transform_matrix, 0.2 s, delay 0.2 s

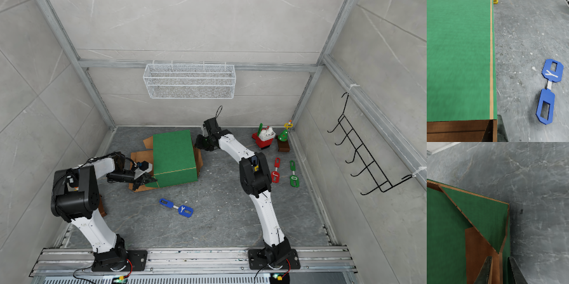R 520 21 86, 35 58 -73, 15 -81 -57, 16. L 313 213 83, 11 -87 -49, -99 -14 3, 3. Camera -124 -42 876, 65 -2 -76, -1 -100 2
right matrix: 0.924 0.151 0.352 0.520 -0.088 -0.810 0.580 0.021 0.373 -0.567 -0.735 0.086; gripper: 0.016
left matrix: 0.094 -0.989 0.110 0.313 -0.480 -0.142 -0.866 0.213 0.872 0.029 -0.488 0.083; gripper: 0.003

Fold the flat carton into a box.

right matrix: 0.815 0.456 0.359 0.501 0.077 -0.698 0.712 -0.003 0.575 -0.552 -0.604 0.121; gripper: 0.009
left matrix: 0.105 -0.990 0.094 0.312 -0.511 -0.135 -0.849 0.213 0.853 0.041 -0.520 0.073; gripper: 0.000
